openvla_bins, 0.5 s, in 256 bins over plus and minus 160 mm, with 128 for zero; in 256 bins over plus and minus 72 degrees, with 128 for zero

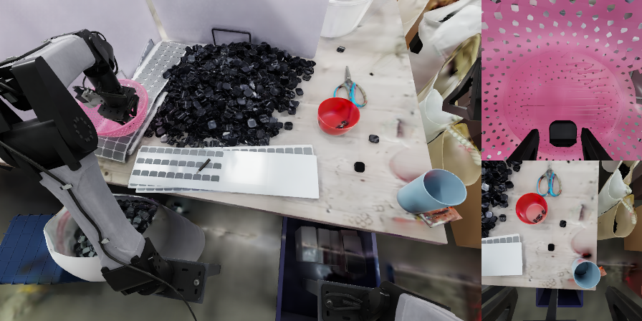R 332 -74 277, 15 -4 99, 98 9 -15, 92. L -345 -129 655, -8 43 90, 17 -89 43, 44. Camera 553, -8 -44 -90

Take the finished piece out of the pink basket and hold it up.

128 128 128 128 128 128 255 128 128 128 128 128 128 49
